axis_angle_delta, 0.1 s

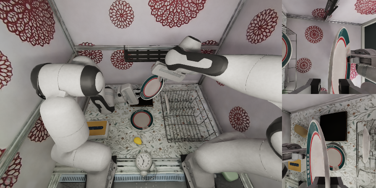R 398 -92 387, 0 40 -92, -1 -92 -40, 4. L 398 52 271, 0 -96 26, 0 26 96, 24. Camera -136 47 897, 64 0 -76, -2 -100 -1

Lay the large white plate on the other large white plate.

right position: 0.0 0.0 0.0; rotation: -0.18 -0.98 -0.10 0.1; gripper: 0.0
left position: 0.1 -0.8 0.3; rotation: 0.59 0.66 -0.47 0.2; gripper: 2.6
